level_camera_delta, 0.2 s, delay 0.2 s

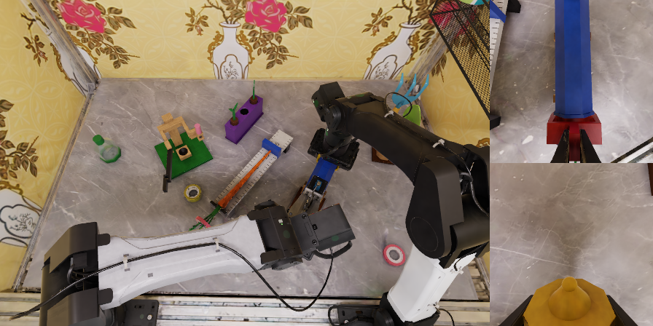R 216 647 370, 12 98 14, 86 -4 -50, 62. L 102 595 174, 25 87 43, 86 1 -51, 9. Camera 726, -2 87 49, 100 2 0

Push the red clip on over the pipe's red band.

R500483500503500501514 L505492500500501496521
